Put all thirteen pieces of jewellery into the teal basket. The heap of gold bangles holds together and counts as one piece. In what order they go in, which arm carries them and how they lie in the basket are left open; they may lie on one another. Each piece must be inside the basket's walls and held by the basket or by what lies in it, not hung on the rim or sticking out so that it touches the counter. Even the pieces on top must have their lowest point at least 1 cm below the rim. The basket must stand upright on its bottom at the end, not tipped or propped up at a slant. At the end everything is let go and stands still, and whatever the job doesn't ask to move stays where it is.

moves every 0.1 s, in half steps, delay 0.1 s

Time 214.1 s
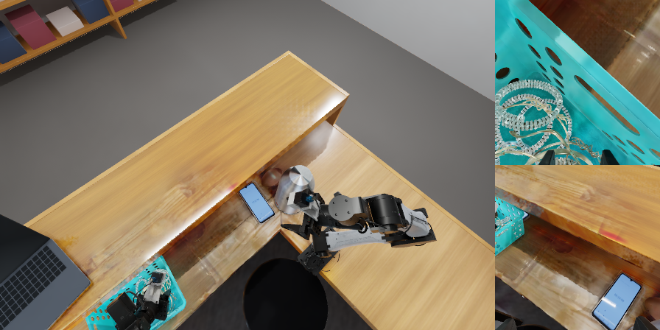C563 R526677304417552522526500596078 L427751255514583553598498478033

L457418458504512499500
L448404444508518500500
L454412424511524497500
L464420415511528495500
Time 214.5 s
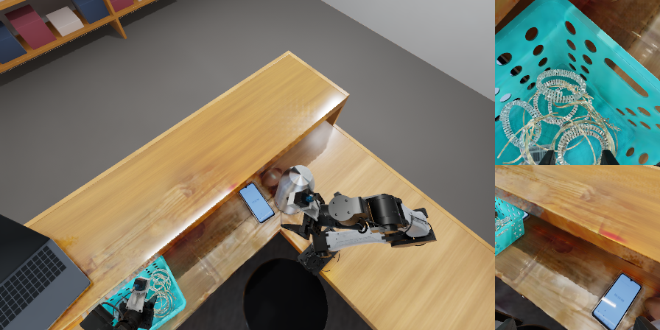C563 R526677304417552522526500596078 L417738249513582556598500479033

L477432422513530493500
L488440433514530495500
L509460461511528495500
L520476480507522496500
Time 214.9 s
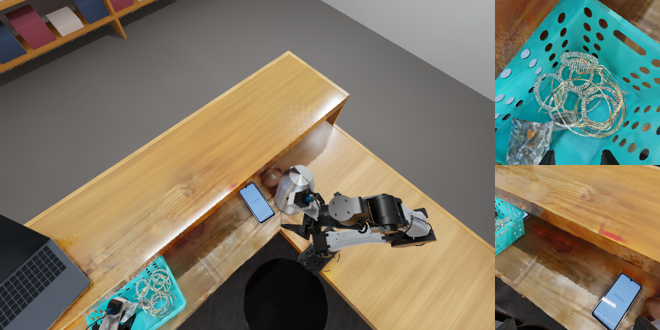C563 R526677304417552522526500596078 L408728237517579559596500472033

L524486496504516496500
L516488499503510497500
L508490500504506499500
L506490500
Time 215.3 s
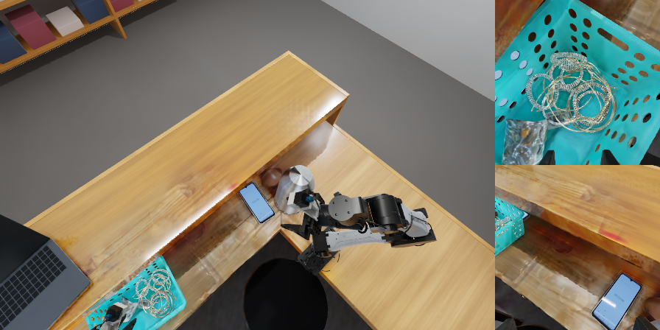C563 R526677304417552522526500596078 L410727235522577559594499466033

L504492501
L501496501
hold
hold
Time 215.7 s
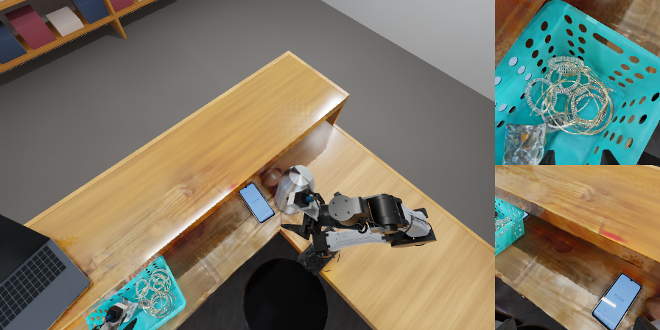C563 R526677304417552522526500596078 L411726236523576560593500464033

hold
hold
hold
hold
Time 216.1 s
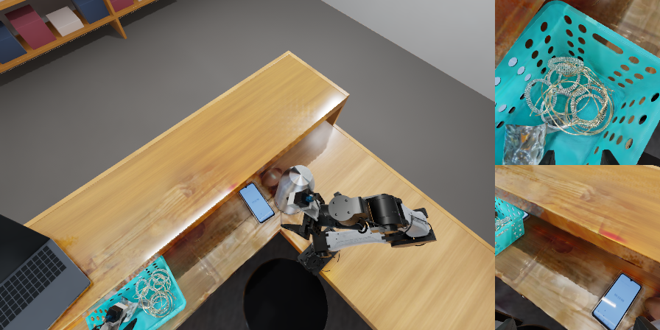C563 R526677304417552522526500596078 L411726236523576560593500464033

hold
hold
hold
hold
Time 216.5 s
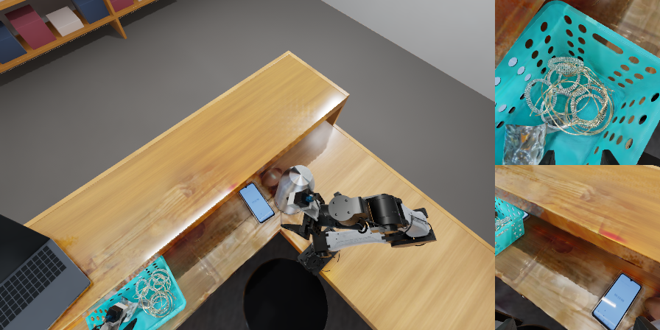C563 R526677304417552522526500596078 L411726236523576560593500464033

hold
hold
hold
hold
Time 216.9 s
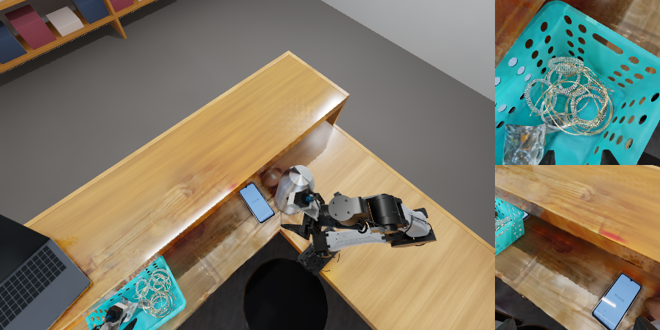C563 R526677304417552522526500596078 L411726236523576560593500464033

done
